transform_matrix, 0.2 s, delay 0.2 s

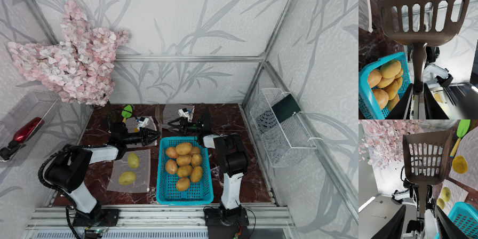R 384 -38 213, 3 100 3, 14 2 -99, 54. L 339 23 202, 18 -98 -3, -10 -5 99, 19. Camera -121 -78 894, 63 -1 -78, 0 -100 1
right matrix: 0.990 0.136 0.033 0.384 -0.037 0.023 0.999 -0.038 0.135 -0.990 0.027 0.213; gripper: 0.054
left matrix: 0.979 -0.105 0.176 0.339 0.172 -0.052 -0.984 0.023 0.112 0.993 -0.033 0.202; gripper: 0.019

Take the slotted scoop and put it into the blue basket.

right matrix: 0.985 0.160 0.059 0.389 -0.064 0.026 0.998 -0.043 0.158 -0.987 0.036 0.214
left matrix: 0.975 -0.131 0.177 0.339 0.173 -0.039 -0.984 0.024 0.136 0.991 -0.015 0.205; gripper: 0.014
